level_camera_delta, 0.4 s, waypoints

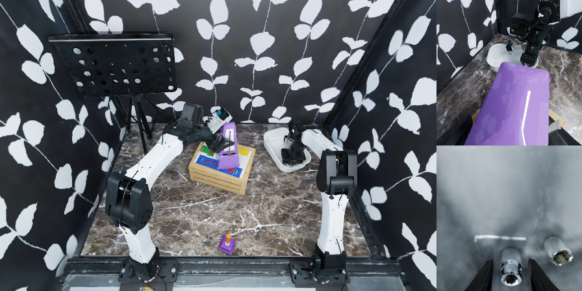R 350 843 571, -1 100 6, 100 1 4, 41. L 37 608 539, 81 48 34, 41 -4 -91, 77. Camera 871, 1 78 63, 100 -1 0

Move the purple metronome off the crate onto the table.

R500500500500500500499 L504489496504505496478
